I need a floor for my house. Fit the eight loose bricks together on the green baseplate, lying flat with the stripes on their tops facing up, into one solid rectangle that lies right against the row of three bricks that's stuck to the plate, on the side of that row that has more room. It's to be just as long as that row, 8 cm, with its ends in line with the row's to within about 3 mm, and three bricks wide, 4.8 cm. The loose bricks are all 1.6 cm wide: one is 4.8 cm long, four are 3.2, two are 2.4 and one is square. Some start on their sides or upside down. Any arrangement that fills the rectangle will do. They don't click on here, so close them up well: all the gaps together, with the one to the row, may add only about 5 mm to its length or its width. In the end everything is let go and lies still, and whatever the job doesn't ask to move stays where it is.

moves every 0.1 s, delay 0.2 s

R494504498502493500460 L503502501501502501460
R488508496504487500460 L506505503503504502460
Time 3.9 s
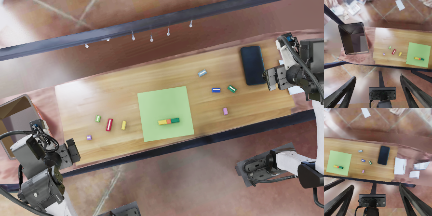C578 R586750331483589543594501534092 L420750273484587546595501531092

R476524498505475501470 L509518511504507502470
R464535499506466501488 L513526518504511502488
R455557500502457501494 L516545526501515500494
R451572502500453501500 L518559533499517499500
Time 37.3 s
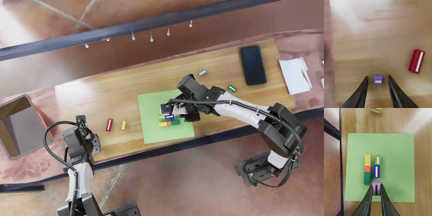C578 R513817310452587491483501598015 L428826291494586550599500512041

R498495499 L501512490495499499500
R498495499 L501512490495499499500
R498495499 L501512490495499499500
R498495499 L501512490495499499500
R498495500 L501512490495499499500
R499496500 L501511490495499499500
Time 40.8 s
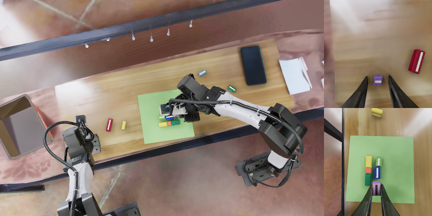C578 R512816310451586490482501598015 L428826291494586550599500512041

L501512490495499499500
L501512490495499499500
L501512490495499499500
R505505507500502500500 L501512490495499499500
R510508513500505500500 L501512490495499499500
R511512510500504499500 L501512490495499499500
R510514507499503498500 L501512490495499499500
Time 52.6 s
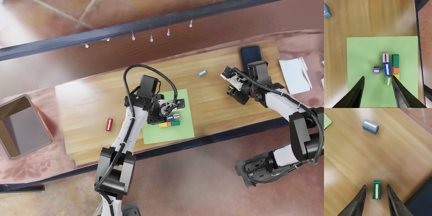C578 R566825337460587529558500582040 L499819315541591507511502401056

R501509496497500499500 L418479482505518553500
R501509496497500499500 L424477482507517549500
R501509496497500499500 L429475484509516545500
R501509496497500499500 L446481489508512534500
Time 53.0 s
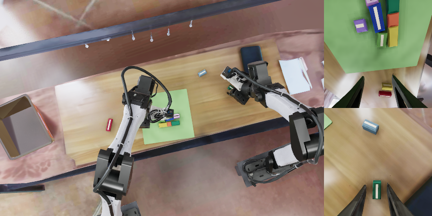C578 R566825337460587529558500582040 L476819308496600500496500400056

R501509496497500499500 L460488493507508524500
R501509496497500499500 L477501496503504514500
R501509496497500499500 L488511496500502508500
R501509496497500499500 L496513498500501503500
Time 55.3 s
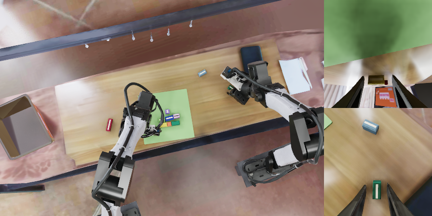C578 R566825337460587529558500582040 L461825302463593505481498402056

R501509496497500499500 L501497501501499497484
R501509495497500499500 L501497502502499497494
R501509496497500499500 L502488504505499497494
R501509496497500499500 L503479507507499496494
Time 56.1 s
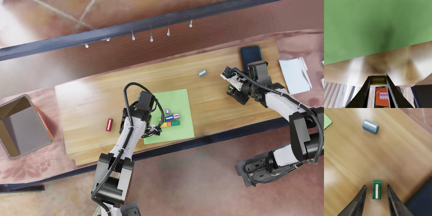C578 R566825337460587529558500582040 L462823302465593507481501402031

R501509496497500499500 L503486503498475480500
R501509496497500499500 L507490502498470473500
R501509496497500499500 L512489495500464466500
R501509496497500499500 L516485493504460460500
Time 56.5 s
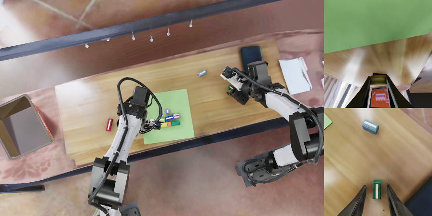C578 R566825337460587529558500582040 L462819303476597503494502400031

R501509496497500499500 L516482493508454457500
R501509496497500499500 L516479495511451456500
R501509496497500499500 L513480496515448457500
R501509495497500499500 L510484494517447458500
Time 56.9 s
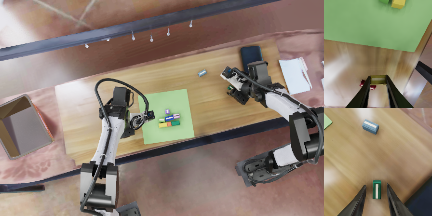C578 R566825337460587529558500582040 L464819300510599504534501406031

R501509496497500499500 L505488490519447462500
R501509496497500499500 L501491490521448466500
R501509496497500499500 L499494489522452473500
R501509496497500499500 L497498489522454478500
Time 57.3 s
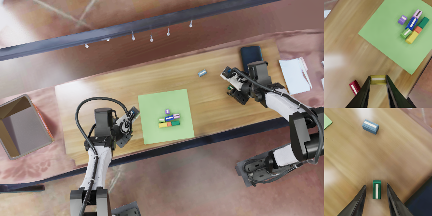C578 R566825337460587529558500582040 L466818301534582545576505435031

R501509496497500499500 L496503489519460484500
R501509495497500499500 L494509488516465488500
R501509496497500499500 L492512491510474492500
R501509496497500499500 L493515491505481495500
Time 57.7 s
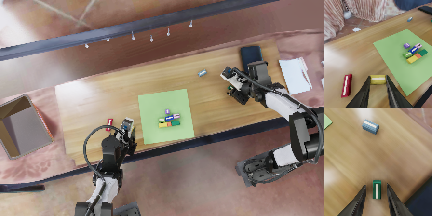C578 R566825337460587529558500582040 L468816300525553581595503468031

R501509496497500499500 L493511496502488498500
R501509496497500499500 L495509499501493499500
R501509495497500499500 L497510500500497500500
R501509496497500499500 L500511499501501500500
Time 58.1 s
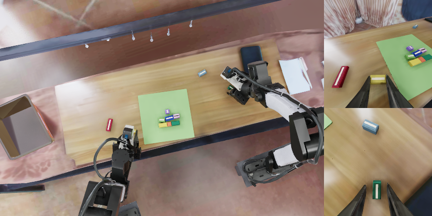C578 R566825337460587529558500582040 L469821297516546587598501482031

R501509496497500499500 L501511499
R501509495497500499500 L501511498500502500500
R501509496497500499500 L500510497498501501500
R501509496497500499500 L499513494495501501500
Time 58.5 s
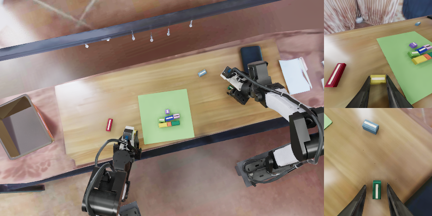C578 R566825337460587529558500582040 L469824297516545588598501482031

R501509496497500499500 L499515493494501501500
R501509496497500499500 L499517492493500501500
R501509495497500499500 L499517492493500501500
R501509496497500499500 L498516492493500501500
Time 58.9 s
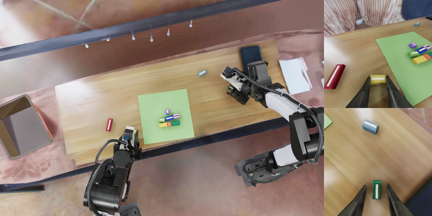C578 R566825337460587529558500582040 L469825298516543589598502481031

R501509496497500499500 L499515492493500501500
R501509496497500499500 L499515493493500500500
R501509496497500499500 L499515493493500500500
R501509495497500499500 L499515493493500500500
R501509496497500499500 L499515493493500500500
R501509496497500499500 L499515493493500500500
R501509495497500499500 L499510495495500500514
R501509496497500499500 L499505497497500500500
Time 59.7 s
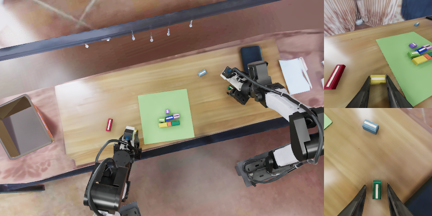C578 R566825337460587529558500582040 L469825298516543589598502481031

R501509496497500499500 L498505497497499500511
R501509495497500499500 L495504498497498501500
R501509496497500499500 L495494501501497500500
R501509495497500499500 L496483505505497499500
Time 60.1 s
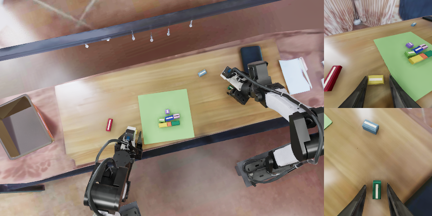C578 R566825337460587529558500582040 L471825297519543588598501478045

R501509495497500499500 L496476507507497499500
R501509496497500499500 L496467509510497498500
R501509496497500499500 L500463511507507501500
R501509496497500499500 L503465512502517504500
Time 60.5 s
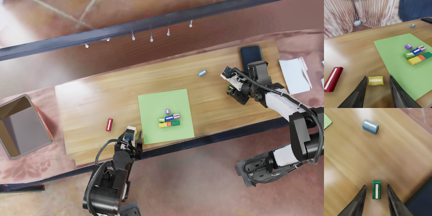C578 R566825337460587529558500582040 L471822298520541589598501478046

R501509495497500499500 L506461509502532508495
R501509496497500499500 L510457506504544510495
R501509496497500499500 L507466503504553515500
R501509495497500499500 L504472506506559517500
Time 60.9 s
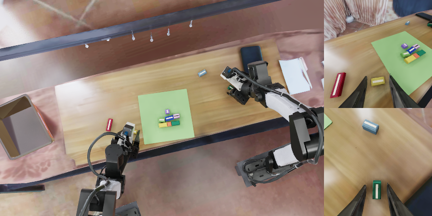C578 R566825337460587529558500582040 L470819298531552580593501463043

R501509496497500499500 L499475512508562520500
R501509496497500499500 L495480515510563522500
R501509496497500499500 L496485515511564524500
R501509496497500499500 L495491514511563525500
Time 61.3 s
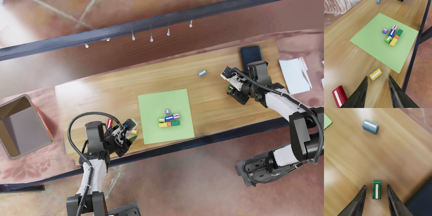C578 R566825337460587529558500582040 L470818295558570541560496420042

R501509495497500499500 L495494513511555523500
R501509495497500499500 L495497512509548520500
R501509495497500499500 L495498510507534514500
R501509496497500499500 L496500509506523509500
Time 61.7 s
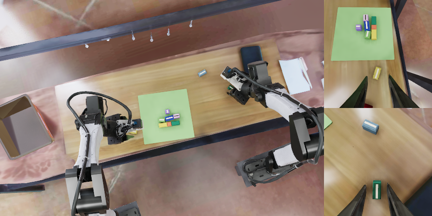C578 R566825337460587529558500582040 L470816296558582502506499400042

R501509495497500499500 L497508501503512505500
R501509496497500499500 L499514495500505502500
R501509495497500499500 L501514495499502499500
R501509496497500499500 L504515495498501497500
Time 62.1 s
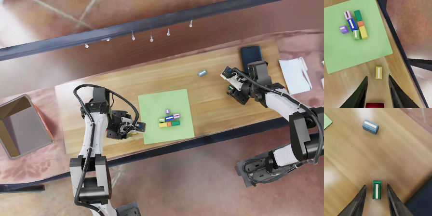C578 R566825337460587529558500582040 L470819297550586492482501402042

R501509495497500499500 L505512498499500497500
R501509496497500499500 L505509499500500496500
R501509496497500499500 L503506497499500498500
R501509496497500499500 L500506496499500500500
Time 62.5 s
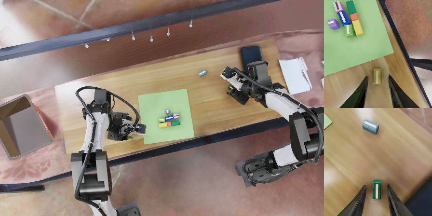C578 R566825337460587529558500582040 L470824296550586490481500402042

R501509496497500499500 L500506496498500500500
R501509496497500499500 L500506496
R501509496497500499500 L500506496
R501509495497500499500 L500506496
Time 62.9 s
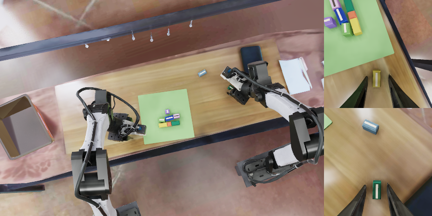C578 R566825337460587529558500582040 L470825296550586490481499402041

R501509496497500499500 L500506496
R501509496497500499500 L500506496
R501509496497500499500 L500506496
R501509496497500499500 L500506496
R501509496497500499500 L500506496
R501509495497500499500 L500506496
R501509496497500499500 L500503498499500500468
R501509495497500499500 L500499499500500500468
R501509496497500499500 L499499497500500501486
R501509495497500499500 L499498498500500501495
R501509495497500499500 L501485501504500500495
